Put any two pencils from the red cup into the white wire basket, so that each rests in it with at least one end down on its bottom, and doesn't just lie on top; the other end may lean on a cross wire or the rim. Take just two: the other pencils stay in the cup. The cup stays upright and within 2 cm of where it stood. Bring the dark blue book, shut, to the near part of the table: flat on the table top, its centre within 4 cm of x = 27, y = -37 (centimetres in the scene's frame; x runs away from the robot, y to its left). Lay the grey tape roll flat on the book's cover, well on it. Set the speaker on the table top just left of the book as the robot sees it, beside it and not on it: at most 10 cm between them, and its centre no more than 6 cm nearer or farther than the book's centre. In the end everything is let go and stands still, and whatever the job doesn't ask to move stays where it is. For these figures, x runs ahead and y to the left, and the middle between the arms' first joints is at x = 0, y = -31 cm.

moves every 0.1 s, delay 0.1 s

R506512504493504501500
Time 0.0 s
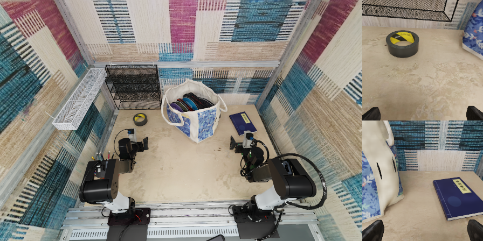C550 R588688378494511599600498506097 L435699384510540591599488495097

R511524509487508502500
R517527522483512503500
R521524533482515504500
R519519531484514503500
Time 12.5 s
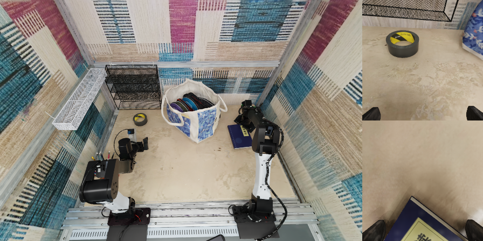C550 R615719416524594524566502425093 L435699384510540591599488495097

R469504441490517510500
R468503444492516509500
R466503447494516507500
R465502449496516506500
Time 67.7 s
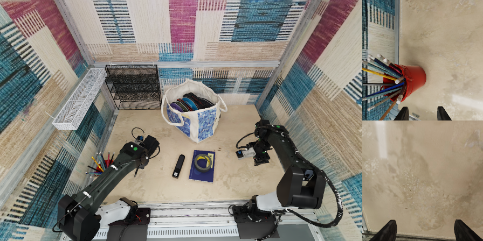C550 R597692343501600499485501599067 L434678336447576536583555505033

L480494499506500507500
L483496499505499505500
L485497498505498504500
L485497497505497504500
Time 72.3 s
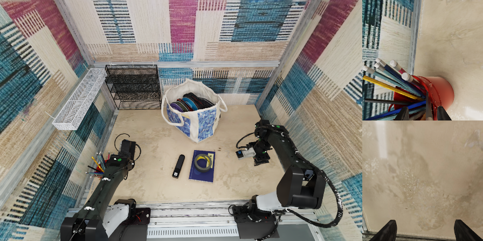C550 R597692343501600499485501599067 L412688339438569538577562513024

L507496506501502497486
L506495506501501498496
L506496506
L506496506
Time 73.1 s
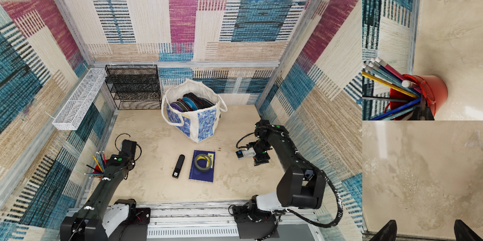C550 R597692343501600499485501599067 L413688339438569538577562512006

L510484502
L512481502500499498496
L514479502
L515479501499498499496
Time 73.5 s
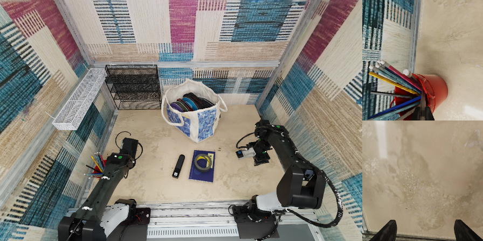C550 R597692343501600499485501599067 L415683339439569538578562512006

L516476500
L517473499
L517470498498498500496
L517468495497498500496
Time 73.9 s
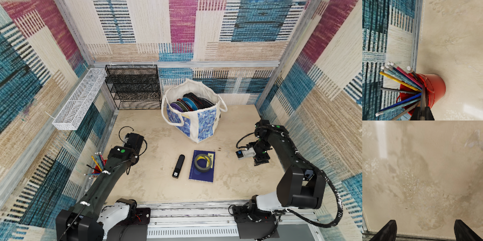C550 R597692343501600499485501599067 L420676341439569538578562512006

L517462496496498500496
L518455497497498501496
L517457502500499500495
L516464505501500499496
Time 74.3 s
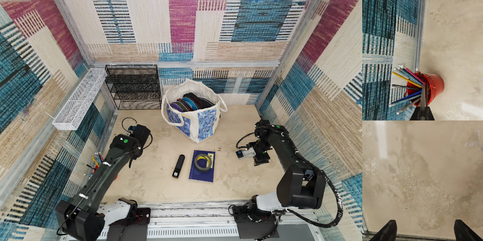C550 R597692343501600499485501599067 L427663343440570539578561512006

L509480501
L504491499
L502498497
L502499498
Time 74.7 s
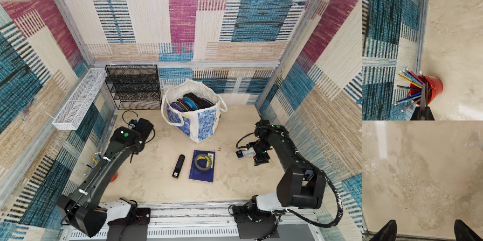C550 R597692343501600499485501599067 L430656344440570540579560513006

L503499499
L503498500
L503498501
L503498501
L503498501
L503498501
L503498501
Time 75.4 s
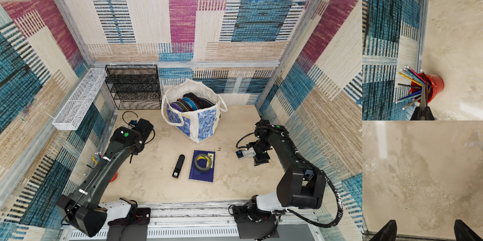C550 R597692343501600499485501599067 L429656344440570539579561513006

L503498501
L502499500
hold
hold
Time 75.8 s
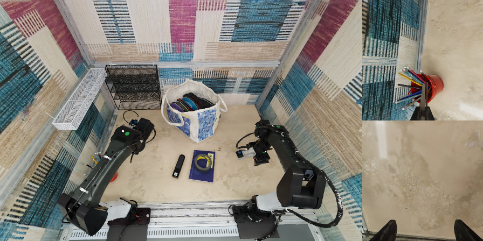C550 R597692343501600499485501599067 L430655344440570539579560513006

hold
L504499501499502497496
L507499502499504494496
L511493505500507488495
L515488508500511483495
L515477515504513479496
L513469520508514477495
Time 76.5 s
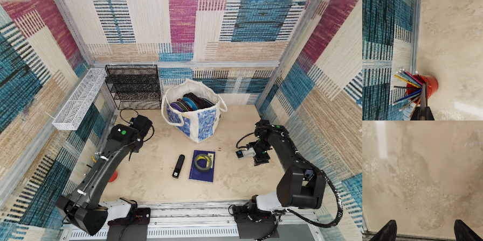C550 R597692343501600499485501599067 L432653345449575542584553509006

L510463524513516477496
L509459527517517479496
L505455528521517481496
L502450530524517483496
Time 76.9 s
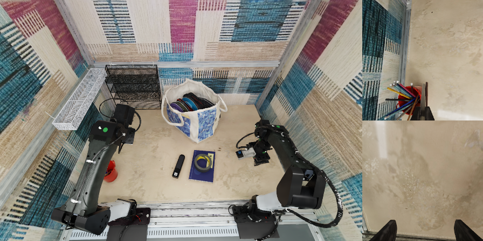C550 R597692343501600499485501599067 L432642351468578553594533508006

L496447530527515486496
L492443529529514488496
L489441525531513490496
L486437522533512492496
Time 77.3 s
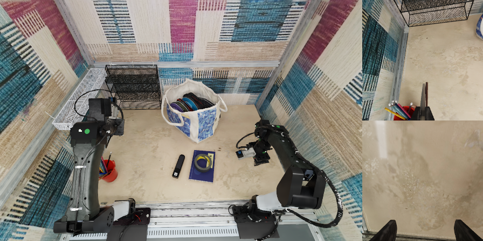C550 R597692343501600499485501599067 L425630357481570569598518509006

L485435517535511494496
L485432513536510496495
L484430507536510498496
L483431503536509499496
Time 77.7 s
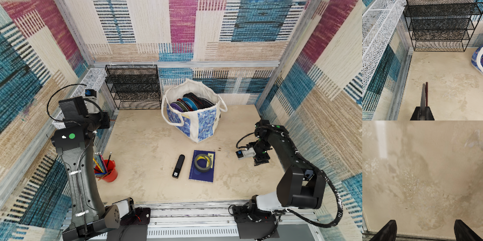C550 R597692343501600499485501599067 L415617360486551585599505513006

L482434497536509500496
L483436493535509500496
L483443487533509499496
L485447484531509500496
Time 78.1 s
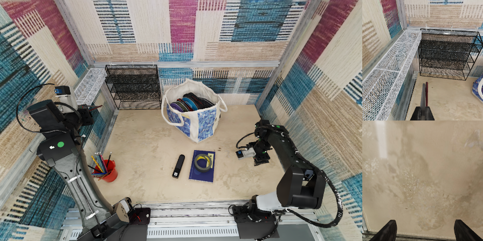C550 R597692343501600499485501599067 L404603358485526595599497517006

L491456486526509501496
L490465484523507501495
L486472482521505501496
L485478482517503501496
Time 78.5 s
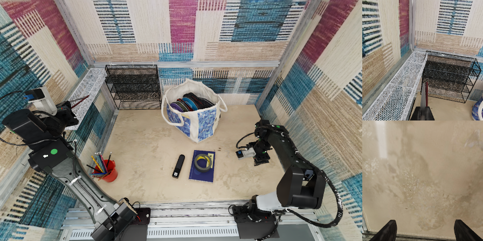C550 R597692343501600499485501599067 L394595353483506598597486517006

L483484483516502500496
L482489484515501499495
L481495485513500499496
L486500489509500500495
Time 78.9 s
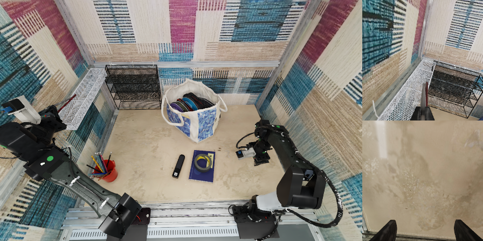C550 R597692343501600499485501599067 L383596347477496597594475521006

L494502494505502502495
L497505496502502503496
L498507497501502503496
L498508497500501503495
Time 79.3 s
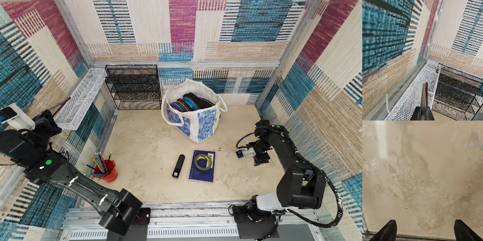C550 R597692343501600499485501599067 L378599346474494596592469523006

L499507498500502503496
L499505497500502504496
L499504497500502504496
L499505498500502504496
